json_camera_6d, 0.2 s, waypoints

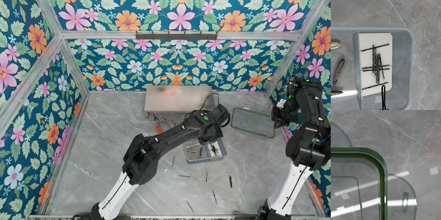R 511 74 882, -1 65 76, 94 27 -22, 1. L 209 127 864, 34 35 87, 91 -34 -21, 1. Camera 886, 0 -63 -78
{"right": {"position": [0.511, 0.074, 0.882], "rotation": [0.342, -0.713, 0.613, 0.940, 0.265, -0.215], "gripper": 0.001}, "left": {"position": [0.209, 0.127, 0.864], "rotation": [-0.226, -0.869, 0.440, 0.915, -0.345, -0.212], "gripper": 0.001}}

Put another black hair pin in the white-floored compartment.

{"right": {"position": [0.511, 0.074, 0.882], "rotation": [0.341, -0.713, 0.612, 0.940, 0.265, -0.216], "gripper": 0.000}, "left": {"position": [0.238, 0.151, 0.914], "rotation": [-0.250, -0.865, 0.435, 0.921, -0.351, -0.168], "gripper": 0.000}}
